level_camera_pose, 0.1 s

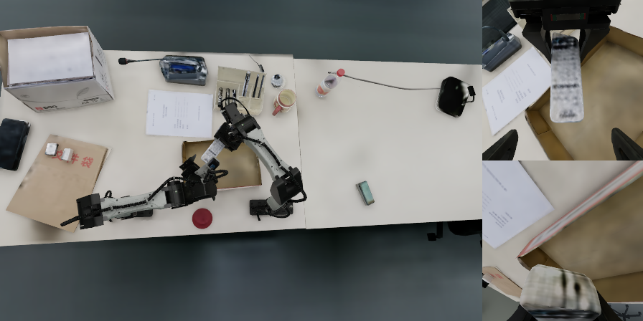R 78 1183 262, -36 93 -6, 77 25 -59, 48. L 9 1139 158, 30 65 70, 76 28 -59, 94. Camera 1331, 13 98 15, 99 -14 0
R520796316464593494577525441048 L502785290530565570576528441094

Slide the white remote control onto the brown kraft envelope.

R520796316464593494577525441004 L505790295530565569576528441094
